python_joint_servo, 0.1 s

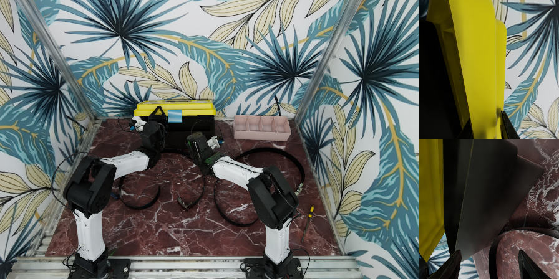R joints 38 109 74 1 16 90, 451 -7 144, 78 28 -55, -46 -35 -82, 64. L joints -24 116 73 47 -28 -86, 559 137 245, 100 7 4, -4 -4 100, 26. Camera -106 -59 894, 62 -2 -79, -1 -100 2
right.servo_j([0.665, 1.906, 1.299, 0.015, 0.281, 1.565])
right.gripper.move(0.064)
left.servo_j([-0.423, 2.022, 1.275, 0.817, -0.496, -1.502])
left.gripper.move(0.026)

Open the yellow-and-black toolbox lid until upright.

left.servo_j([-0.422, 2.016, 1.285, 0.918, -0.498, -1.480])
left.gripper.move(0.020)
